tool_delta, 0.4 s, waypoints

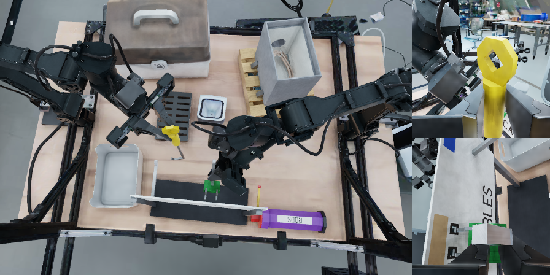R 13 678 96, -66 63 -42, 7 61 79, 7. L -73 559 165, 78 9 -62, -62 -1 -78, 18. Camera 942, 0 96 27, 100 0 0

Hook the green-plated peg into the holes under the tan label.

R499494504500501500493 L500500500500500500482
